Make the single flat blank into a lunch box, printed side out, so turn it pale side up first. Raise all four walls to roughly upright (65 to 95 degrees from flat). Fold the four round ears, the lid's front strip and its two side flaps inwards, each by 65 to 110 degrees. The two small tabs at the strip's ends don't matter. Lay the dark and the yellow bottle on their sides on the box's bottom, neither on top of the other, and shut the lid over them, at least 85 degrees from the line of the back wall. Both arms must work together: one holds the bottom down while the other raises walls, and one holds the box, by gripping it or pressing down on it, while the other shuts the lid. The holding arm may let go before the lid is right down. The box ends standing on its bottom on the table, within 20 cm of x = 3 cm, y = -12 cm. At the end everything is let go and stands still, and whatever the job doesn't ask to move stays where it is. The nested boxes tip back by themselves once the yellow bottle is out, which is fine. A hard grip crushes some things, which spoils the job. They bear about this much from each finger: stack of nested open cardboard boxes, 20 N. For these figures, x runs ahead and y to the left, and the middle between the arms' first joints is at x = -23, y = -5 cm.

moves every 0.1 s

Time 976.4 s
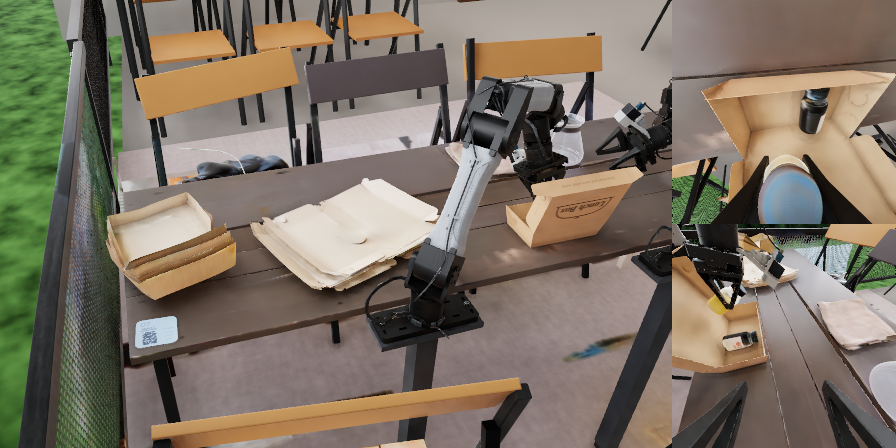C535 R658675573412547497496499600079 L616684540525595481594481529036

hold
hold
L502500502501500499490
L502499502
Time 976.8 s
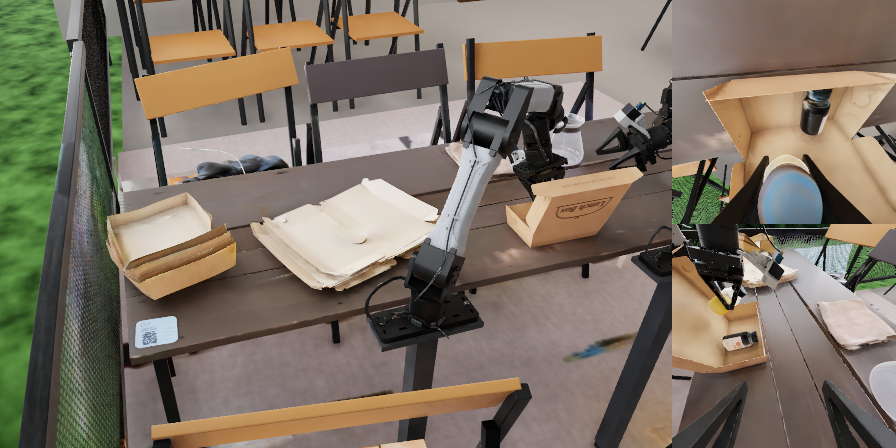C535 R658675573412547497496499600079 L616685540525595481594481529036

L501499502501500499504
hold
L501499501500500500490
hold
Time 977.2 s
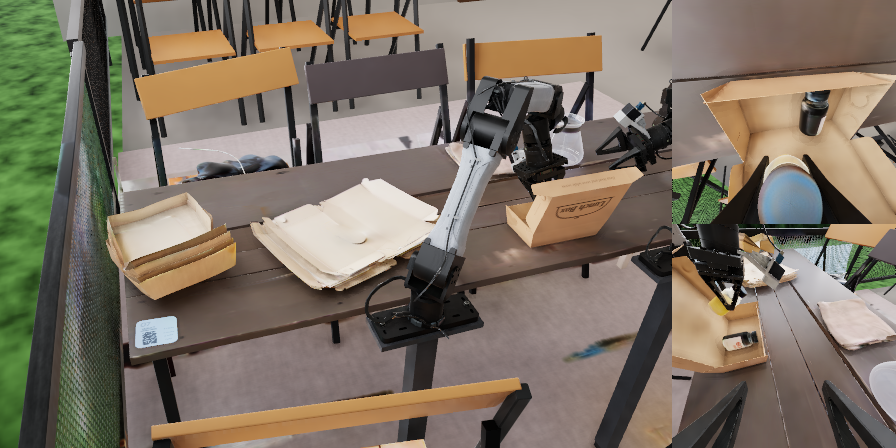C535 R658675573412547497496499600079 L616685540525595482594481528036

L500499500500500500504
L501514496486503498500
L502529493471506496490
L503546498475505496490
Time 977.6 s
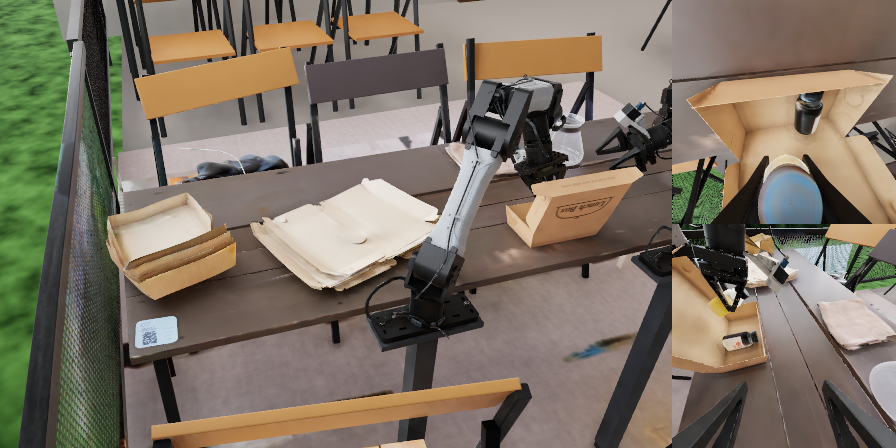C535 R658675573412547497496499600079 L618687543528592474594480528036

L498561498483503499504
L494545486489502502500
L500524490495502501500
L503514494497501499490
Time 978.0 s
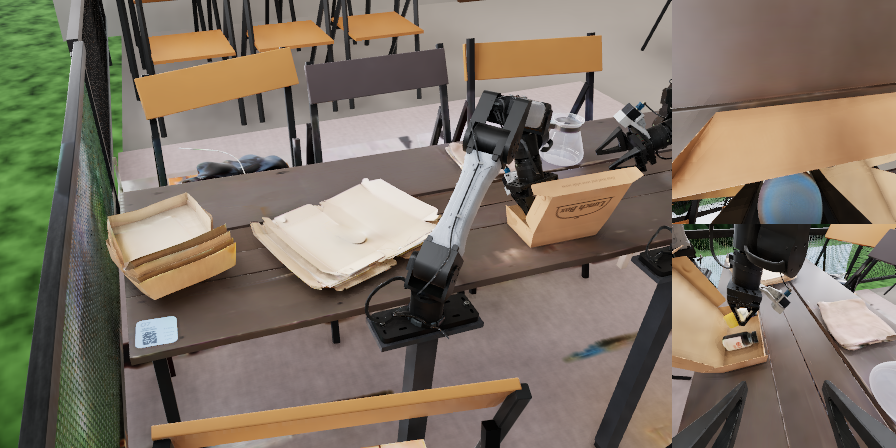C535 R658675573412547497496499600079 L615698542526590465594485530036

L502512494496501500490
L501512493496501500504
L502510493496501500500
L502510493496501500500
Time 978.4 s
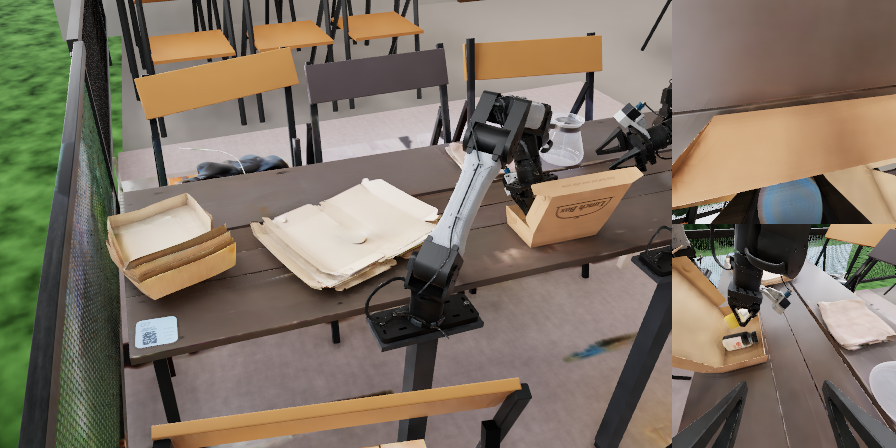C535 R658675573412547497496499600079 L616698542526590465594485530036

L501510493496501500490
L501510493496501500490
L501509494496501500504
L501508495497501500500
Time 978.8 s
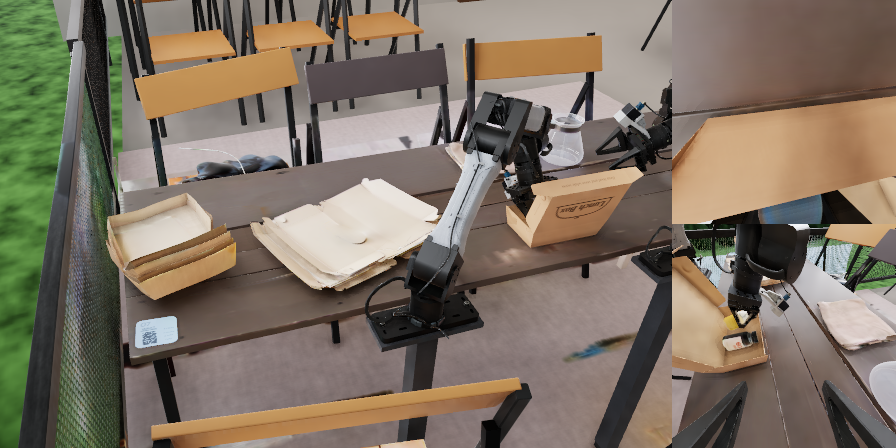C535 R658675573412547497496499600079 L616700541526589462594485530036

L500504497498501500490
hold
L500499500500500500504
hold
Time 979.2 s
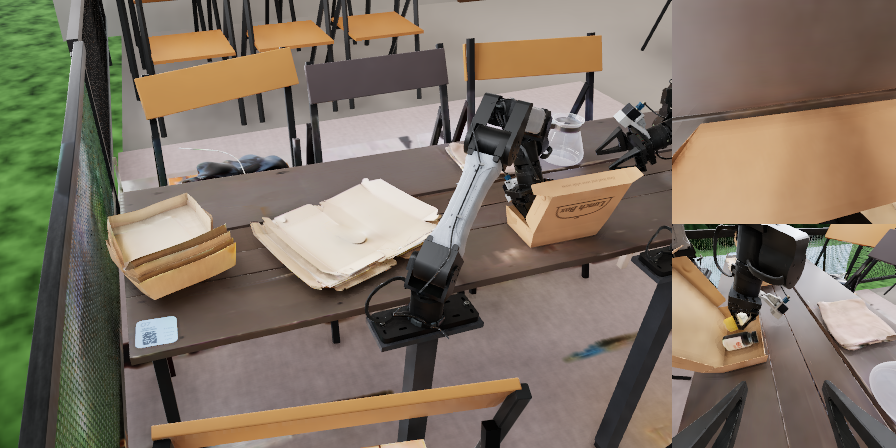C535 R658675573412547497496499600079 L616701540526589461594485530036

hold
L499499500500500500490
L498499499500500501514
L497498497499500501514
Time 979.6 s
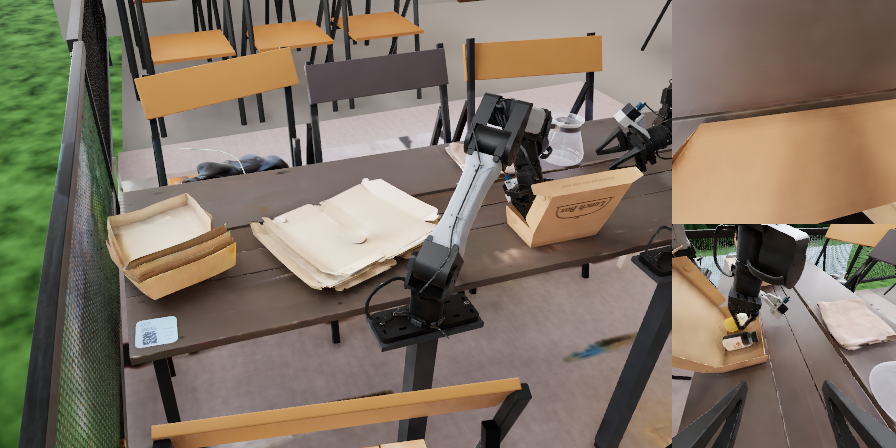C535 R658675573412547497496499600079 L616701540526588461594485530043

L492490498497501502515
L486482498495501503500
L485465505497502503500
L486453510499503503500
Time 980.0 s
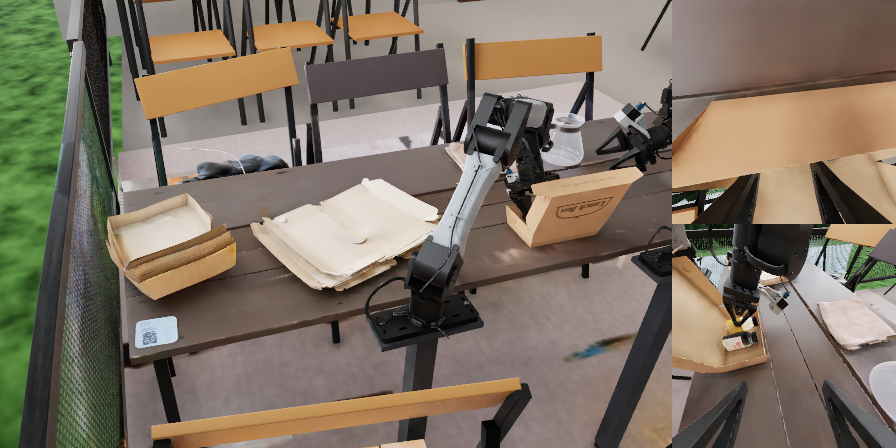C535 R658675573412547497496499600079 L616694540525588459595486527052

R500500502 L479446516510510500500
R500499504501501501500 L471444517520518499500
R486502507502502507500 L456454508530532500489
R473504508503503513500 L451455508541544499489
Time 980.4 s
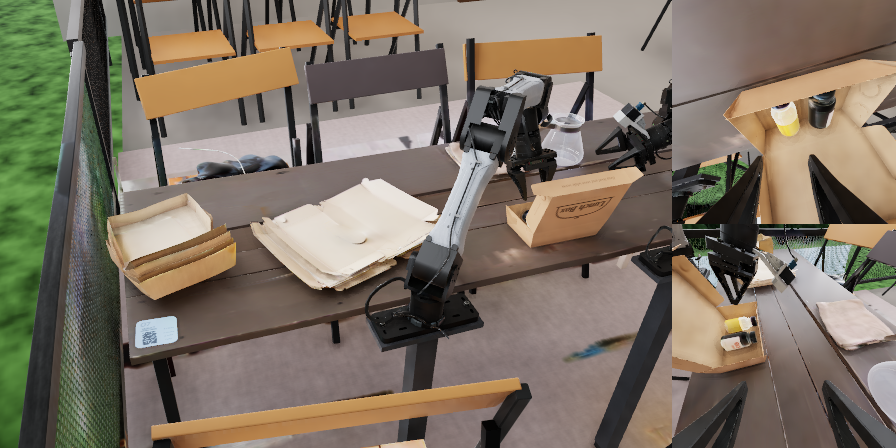C535 R657676574411546498496498600079 L609682542520593468598481506045

R457510503502501520500 L446461501546548499481
R447513499501500524500 L447467502549549498487
R457520498501499522500 L455473492548547499480
R470526498500500519500 L465475484547545500487
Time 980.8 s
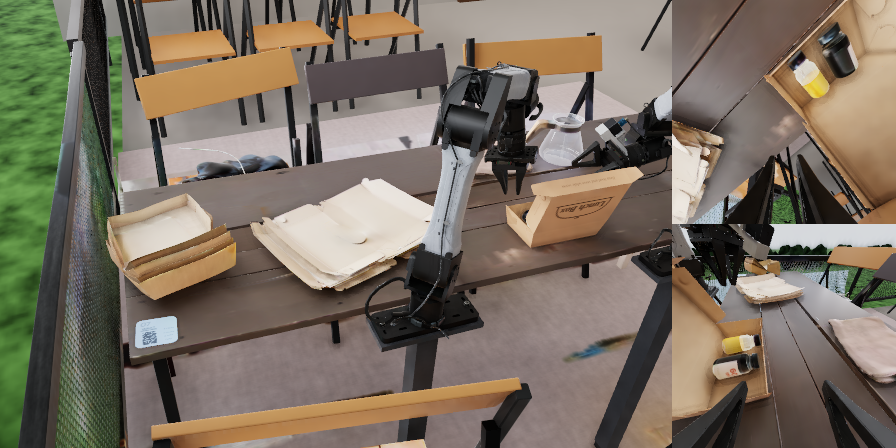C535 R642682569405530493493500600079 L592673531515599495588485455021

R486523503500501513500 L481473477547541501483
R494518503500502508500 L495471472548539502490
R497510505501501505500 L510470472548535502489
R498509503500501504500 L518469474548531501500
